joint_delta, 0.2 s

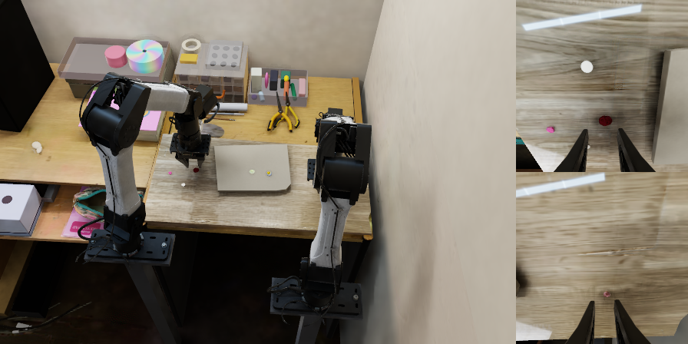R joints -4 103 61 -49 0 -4, 298 -192 29, 0 0 -100, 20 -98 0, 23. L joints -25 101 59 -49 0 -25, 280 173 30, -2 0 -100, 22 -98 0, 33. Camera -445 -221 1056, 58 17 -80, 28 -96 0

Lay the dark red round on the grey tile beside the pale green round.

R500500500500500500501 L496517485536500496499
